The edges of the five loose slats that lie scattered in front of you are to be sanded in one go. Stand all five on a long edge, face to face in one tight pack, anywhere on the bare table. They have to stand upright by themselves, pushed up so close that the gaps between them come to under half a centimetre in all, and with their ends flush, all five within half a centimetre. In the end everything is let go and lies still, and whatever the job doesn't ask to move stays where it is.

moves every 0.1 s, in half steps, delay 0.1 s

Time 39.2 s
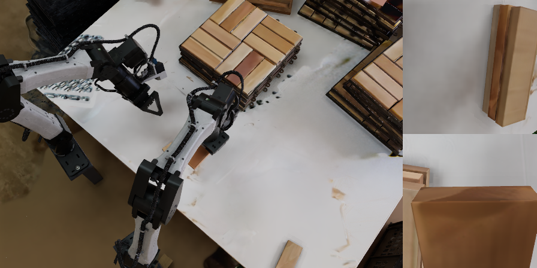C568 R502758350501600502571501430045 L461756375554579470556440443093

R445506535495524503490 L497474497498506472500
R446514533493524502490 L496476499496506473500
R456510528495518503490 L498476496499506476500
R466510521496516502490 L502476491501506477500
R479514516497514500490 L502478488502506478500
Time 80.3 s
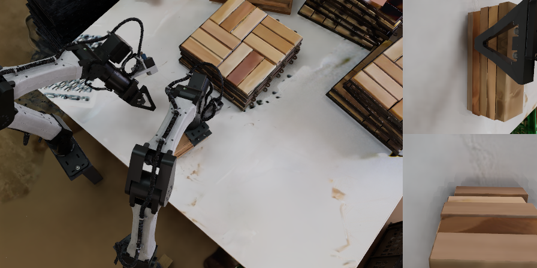C568 R492772361501600503561502421076 L459752376566567467544429445094

R503560490493502502500
R503550487492502504500
R502546486492502504500
R501544483491502505500
R500544482489502504500
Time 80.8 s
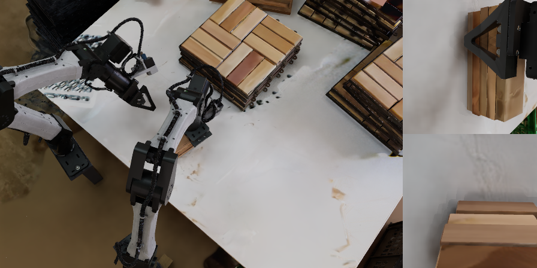C568 R492775362501600504561502421076 L459752376566567467544429445094

R501544480489502504500
R500538482491502505500
R500524487495502503500
R500506497
hold
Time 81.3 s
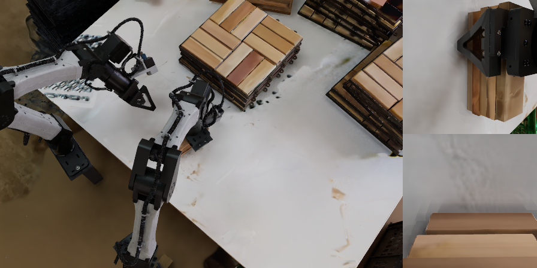C568 R493780359500600499560499420076 L459752376566567467544429445094

R497498503500500500460
R497498503500500500460
R497498503500500500475
R497498500500500500487
R497498500500500500488
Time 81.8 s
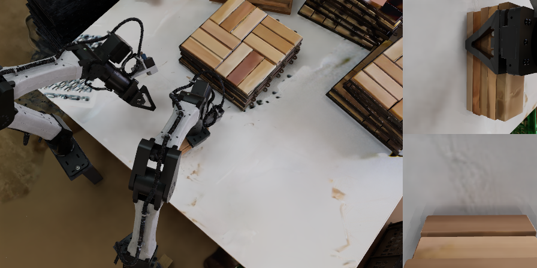C568 R493780359500600499560500420045 L459752376566567467544429445094

R497498500500500500488
R497496500505500504490
R497492500509500508490
R497486500521500515490
R498480499530500523490
R500474500538500529490 L508502491
R497468500544498534490 L515502482
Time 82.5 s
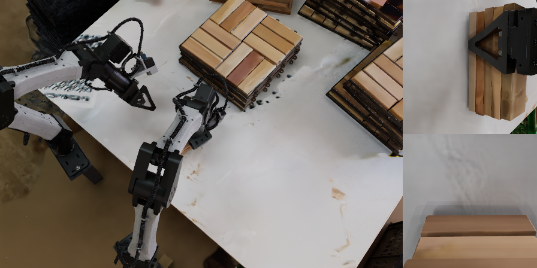C568 R494780359492599510559513420045 L459752376566567467545429445094

R496464502547498534490 L531504460
R495460503549498536490 L546506445
R491462508539496528490 L539504460
R487458510538496527490 L545502465505492497500
R485456511538496527490 L552502466507490495500
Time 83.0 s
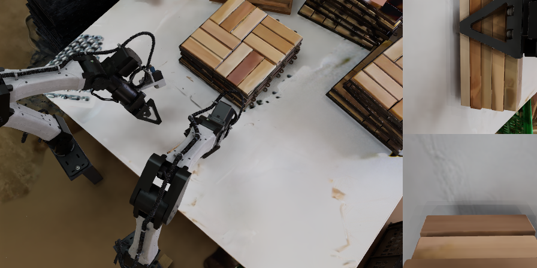C568 R496778357477593530554538425045 L464754365563568462544429445094

R485454511538496527490 L553502458507492495500
R485454511541496526490 L553504458505492494500
R485454511539496525490 L552508473505488494500
R485452511536496522490 L548514477504488495500
R485454511530496517490 L540518487504488498500
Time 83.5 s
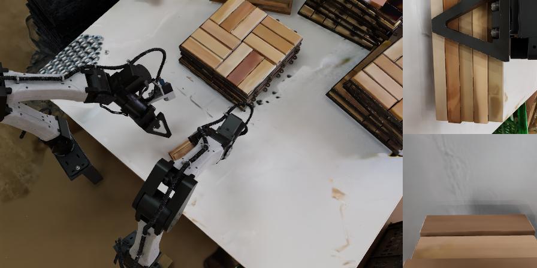C568 R496777356465583544547556432045 L472754355564568463543429444094

R484454513527496515490 L534520494504490498500
R484454513524496512490 L529522496505490497500
R483454511521496512490 L527522496504492495500
R484456510519496511490 L522522495504494495500
R484456510519498511490 L523518498504494495500
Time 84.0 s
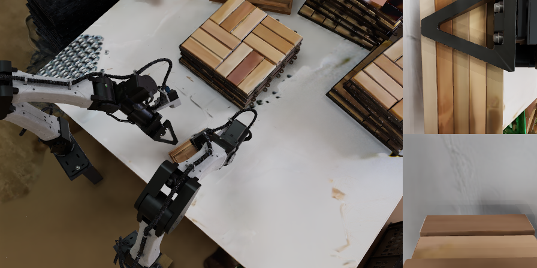C568 R496777356461577550544563436045 L475757351564568465545429445094

R485456511518498510490 L521514500504496495500
R485456511516498509490 L521514500505496497500
R485456511515498507490 L520516498505496497500
R485456511515498507490 L517516499505496497500
R488458511513498506490 L514512502504496495500
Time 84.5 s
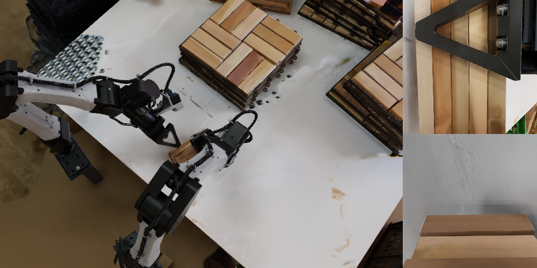C568 R495776356459575552542566438045 L477759349564568465545429445094

R493460512513498503490 L513512506504496495500
R497470510510498501490 L512510507505496497500
R499482507 L510510506505496497500
R500494503 L510510506505496497500
L509508505
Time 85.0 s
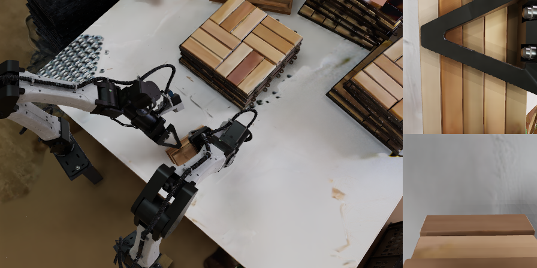C568 R494771357457571555542570443045 L478759349565568466545429445094

L509508505
L506504502
L504500501
hold
hold
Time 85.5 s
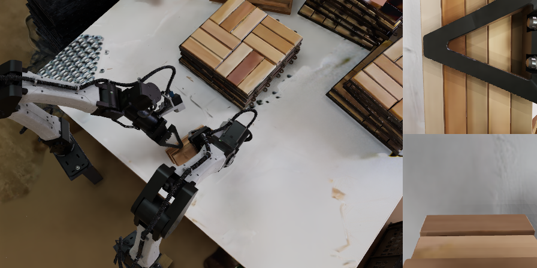C568 R494771357457571555542570443045 L479760350566568468544430444094

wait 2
L501508496
L505514491
L510524485
L515528482
L515520489
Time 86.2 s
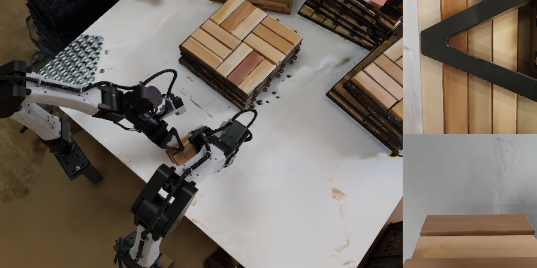C568 R494771357457571556542570443045 L480764347565568467545430444094

L516514490
L516510493
L516512490
L511510493
L509508495
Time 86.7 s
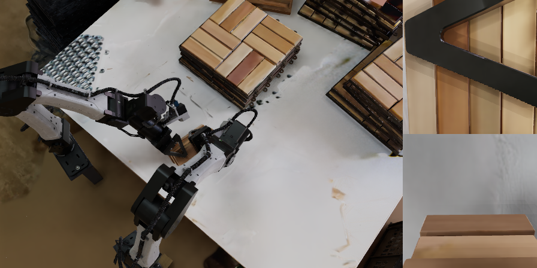C568 R494771357457571556542571443045 L482767345565568467545430444094

L509508495
L508508496
L504500498
L504488501
L503488500
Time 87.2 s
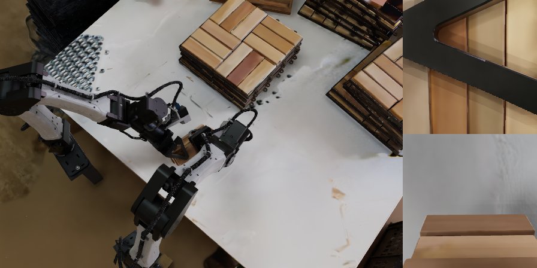C568 R494771357457571556542571443045 L483768344566568467545430444094

L503488500
L503488500
L503488503
L503488503
L504488501
L503488503
L503488503
L504488501
L504488501
L502490501
L500496500
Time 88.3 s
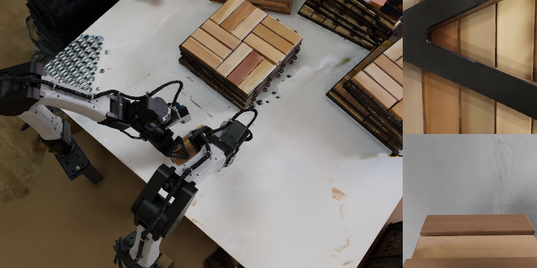C568 R494771357457571556542570443045 L483767344566568467544430444094

hold
hold
hold
L500502500499500502461
L500502500499500502461
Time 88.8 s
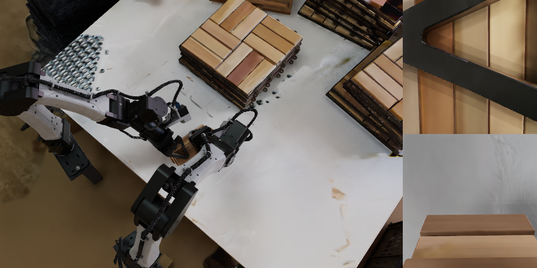C568 R494771357457571556542570443045 L483766344566568467544430444075

L500502500499500502480
L502500501500500500486
L502500501500500500486
L502500501500500500486
R500502500500500500530
R500502500500500500530
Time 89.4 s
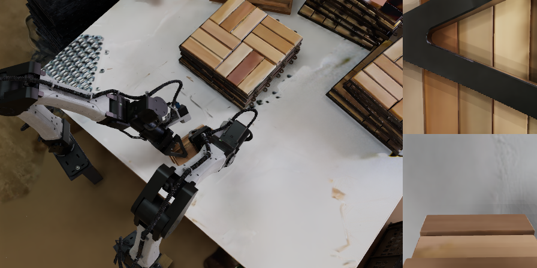C568 R494771357457571556542570443050 L483767344566568468545430444069

R500502500499500502520 L504498498
R497506497 L511490499501502493490
R497506497 L516488500499500492490
R497506497 L514488502499500492490
R502498491 L514488499499502492490
R506492487 L514488499499502492490
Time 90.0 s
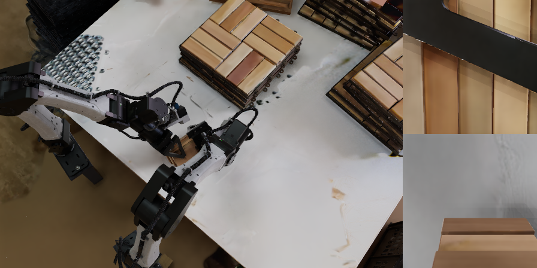C568 R495770357457571556542571443074 L481768344564570468548432445069

R516472474 L511490499499502492490
R525454464 L510490498500502494490
R533436455 L505492497
R531424448 L503496497
R530424439504498495500
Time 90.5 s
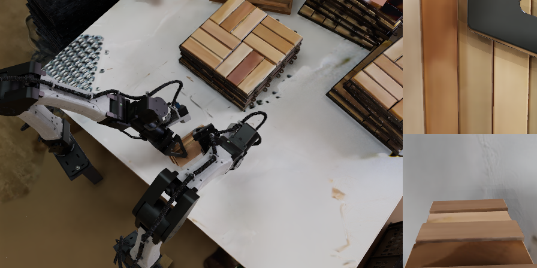C568 R500765353458571556540570441074 L483767344566568468546430445069

R528432432504498495500
R527446424505502494500 L501498496504502501490
R532454422506504492500 L502498494509502505490
R518468442506502492500 L501500498508500506490
R516478438508504491500 L498504496518500515490
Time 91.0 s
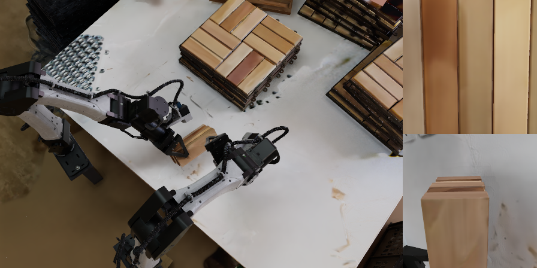C568 R510753341465571561541570441074 L485765343567567468544430444069

R515486432508508491500 L490514497526498525490
R510494438508506494500 L486522498527498527490
R521492434509510492500 L480528502533496533490
R523494433512510489500 L478534508540494539490
R514498443511508491500 L475534511537494536490
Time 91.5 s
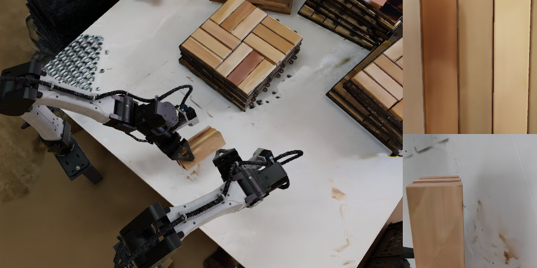C568 R517749329475570567540570441074 L488762340562574474547438437069

R518496444510508488500 L474534512543496539490
R520494449512506486500 L469538516548494543490
R511496462509504489500 L469538518542494538490
R515498460509504489500 L465540517543494539490
R511498465510504488500 L460542526545494540490
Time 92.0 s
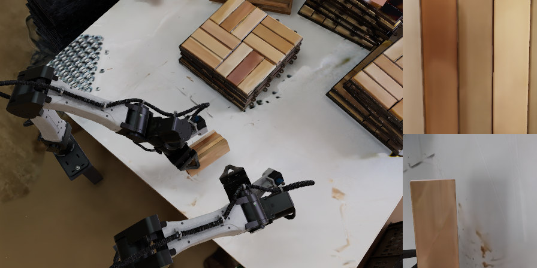C568 R523748318486568572539571441074 L491763336551585488554458427069

R509498468509502489500 L461540528543494539490
R508500472508502491500 L461542525546494539490
R504498483508500491500 L458544528549494541490
R499500489506498492500 L459542531544492537490
R498500490505498494500 L453540534538492532490
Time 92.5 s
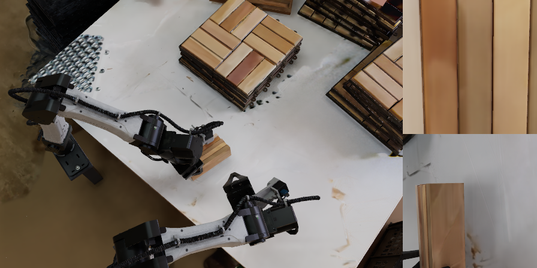C568 R525747313491566574539571441074 L493767334539592504557479420069

R496502492505498494500 L447536542534490528490
R496502492504500495500 L450532541531490526490
R496502492504500495500 L456530536529490524490
R498502490505500494500 L457530532526492522490
R498502490505500494500 L457530532525492521490
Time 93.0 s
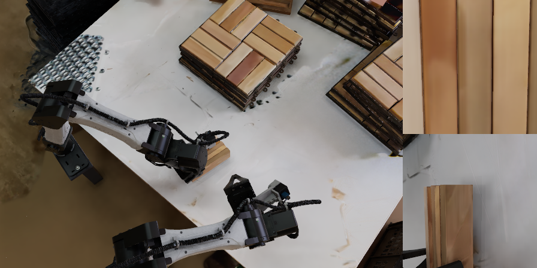C568 R526747312493566575539571442074 L493771335534594510558488419069

R496504492504498495500 L456526534523492519490
R497502495504498495500 L456522534521492518490
R496502499504498495500 L456518534520492517490
R494504498 L456518534520492517490
R494504498 L456518534520492517490
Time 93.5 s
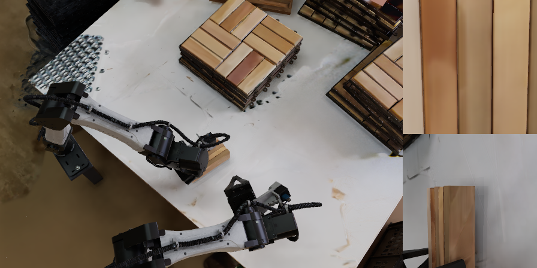C568 R526747311494565576540571442074 L492772335533594511558489419069

R494504498 L456518534520492517490
R497502497 L457518532519492518490
L458518528516494518490
L464516522513496516490
L473514514508498512490
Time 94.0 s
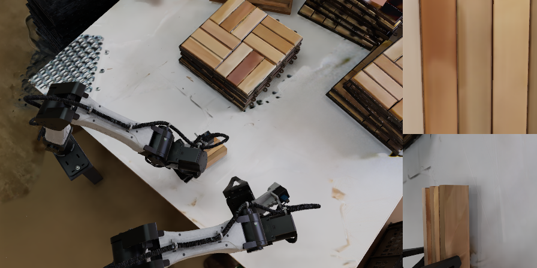C568 R526747311494564576541571443074 L490772337530594518561496420069

L481510507504500508490
L488508505
L493506502
hold
hold
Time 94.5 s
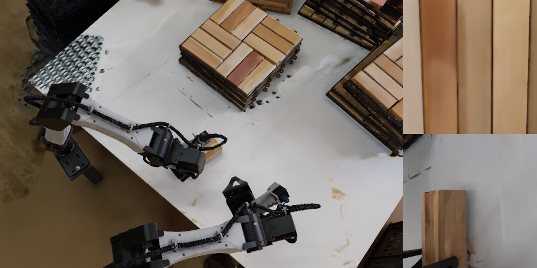C568 R526747311494564577541571443074 L487774339525595520561501421069

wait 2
L501504498
L500508500
L500512500
L504514498
L510510498
L508508496
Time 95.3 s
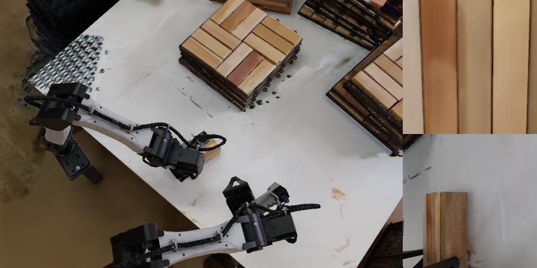C568 R526747311494564577541571443074 L486775339524595521561502421069

L508508496
L507508495
L508508496
L507508498
L505506497498500499514
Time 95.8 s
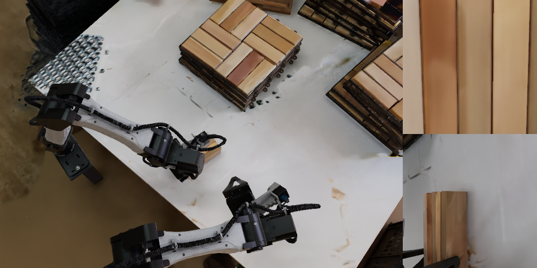C568 R526747311494564577541571443074 L486775339525594521561501421069

L504506495
L502504494498500499496
L498504499499500502486
L496502499499500502493
L496502499
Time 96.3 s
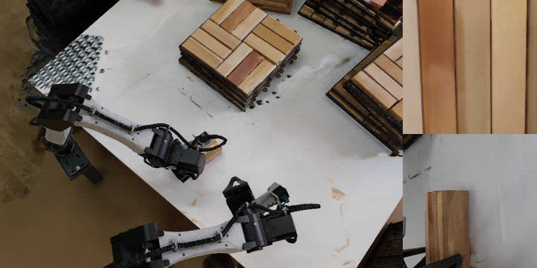C568 R526747311494564577541571443074 L487775339526594521561500421070

L494502498
L496502499
L496502499
L496502499
L496502499
L496502499
L497502497
L497502497499502502524
L496502499499500502524
L500500500500500500513
L506494500
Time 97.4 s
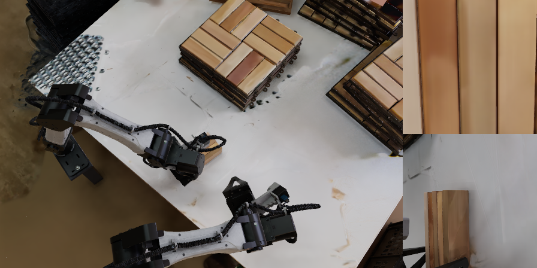C568 R526747311494564577541571443074 L486777339525595520561501421093

L506494500
L504494501
L504488501
L504482501
L504466501
L506452502
L507428501
L504412501
L500390503
L496372505
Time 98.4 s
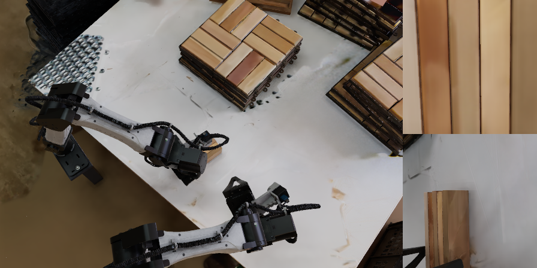C568 R526747311494564577541571443074 L488770338525595520561501421093

L493350505
L486338507
L479344509
L473356511
L466390513504500508500
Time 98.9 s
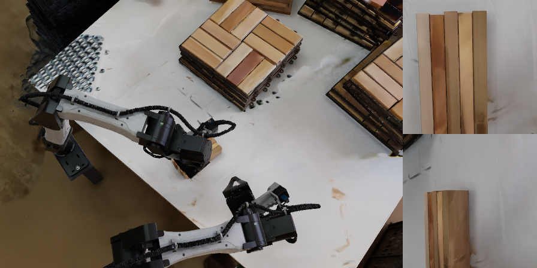C568 R526747311494564577541571443074 L492746337530594519561497421093

L463420513505500509500
L464460512505500512500
L471484510504500511500
L479492509504500508500
L486494507503500505500
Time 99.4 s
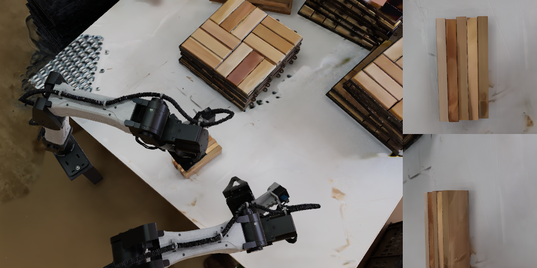C568 R526747311494564577541571443074 L490734338528594519561498421093

L489492504
L492492504
L495492503
L497494503
L497498503
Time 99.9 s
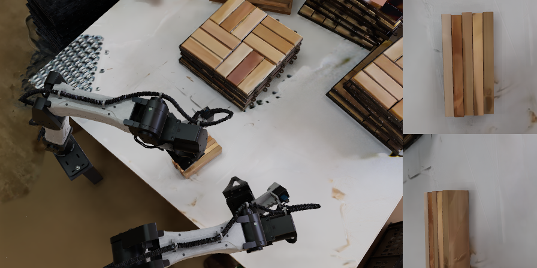C568 R526747311494564577541571443074 L488734338527594519561499421093

hold
hold
hold
hold
hold
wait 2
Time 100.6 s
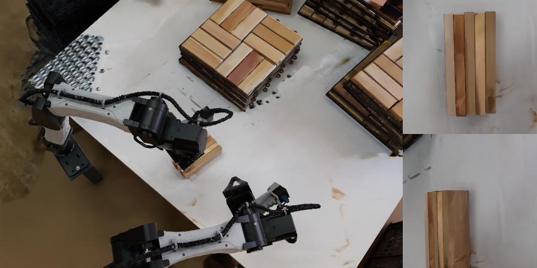C568 R526747311494564577541571443074 L488733339526594520561500421093

hold
hold
hold
hold
hold
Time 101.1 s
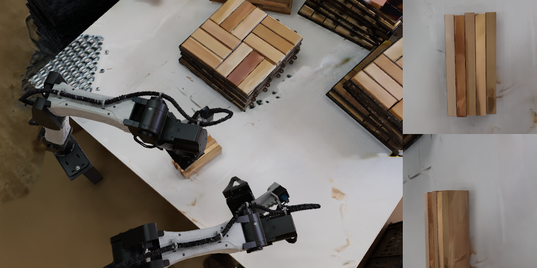C568 R526747311494564577541571443074 L488733339526594520561500421093

hold
hold
hold
hold
hold
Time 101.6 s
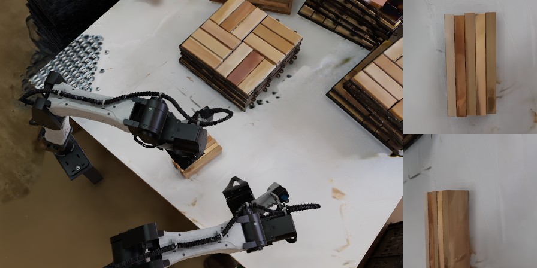C568 R526747311494564577541571443074 L488733339526594520561500421093

done
